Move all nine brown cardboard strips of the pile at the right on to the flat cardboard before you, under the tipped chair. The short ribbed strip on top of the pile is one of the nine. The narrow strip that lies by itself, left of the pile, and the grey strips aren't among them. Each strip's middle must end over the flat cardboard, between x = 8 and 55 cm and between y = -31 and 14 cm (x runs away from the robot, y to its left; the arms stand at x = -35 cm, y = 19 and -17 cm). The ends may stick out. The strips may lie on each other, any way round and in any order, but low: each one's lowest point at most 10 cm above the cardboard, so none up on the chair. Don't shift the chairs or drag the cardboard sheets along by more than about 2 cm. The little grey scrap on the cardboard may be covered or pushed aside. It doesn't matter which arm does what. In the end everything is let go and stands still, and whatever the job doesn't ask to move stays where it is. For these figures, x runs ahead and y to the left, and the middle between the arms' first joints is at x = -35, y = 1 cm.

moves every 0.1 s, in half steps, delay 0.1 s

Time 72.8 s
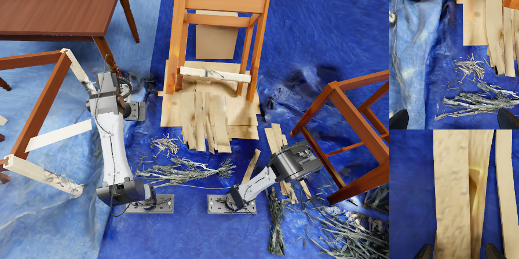C560 R614762346506587549598486512058 L440670367500588547600500501092

R489492510510494503500
R489494508508496503500
R491496505506496503500
R492498501
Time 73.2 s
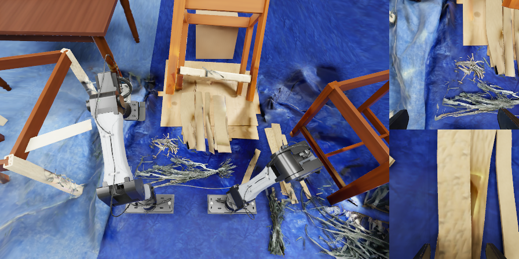C560 R613761348504585552598486514058 L440670367500588547600500501092

R496500499
R496500499
R496502499
R496502499
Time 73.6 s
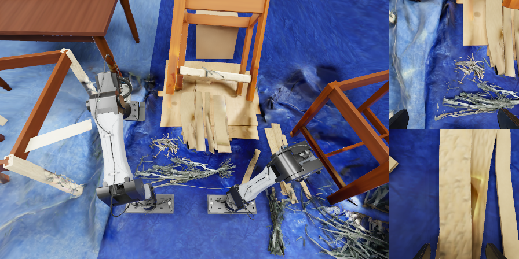C560 R613761348503584554598487515058 L440670367500588547600500501092

R496502499
R496502499
R496502499
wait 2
R500514498
R502528500
R504536499
R502536498
R504520499
R504510499
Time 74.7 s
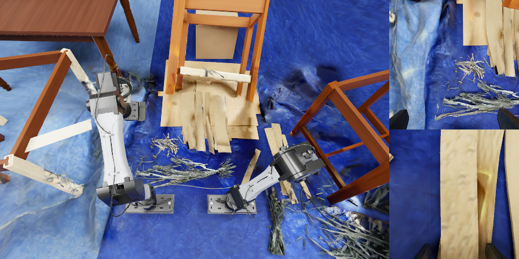C560 R613765348503584554598488515058 L440670367500588547600500501092

R504506499
R504506499
R504506499
R504506499
R504506499500502498463
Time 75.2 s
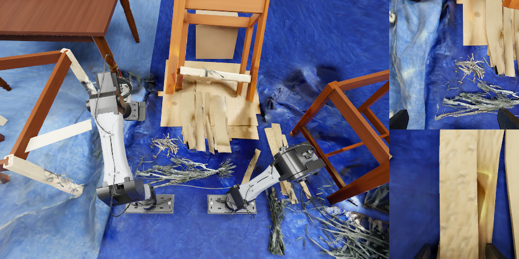C560 R613765348503584554598487515058 L440670367500588547600500501092

R502506498498502498463
R495508495496502503482
R495508495496502503483
R495508495496502503483
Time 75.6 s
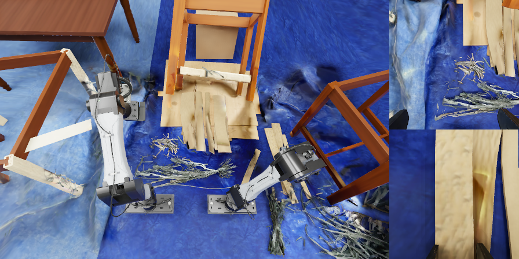C560 R614765348504584555598485515039 L440670367500588547600500501092

R495508495
R515460510505502489490
R535414524513502478490
R504394532513502478490
R473380542514500480490
R439400558507502495490
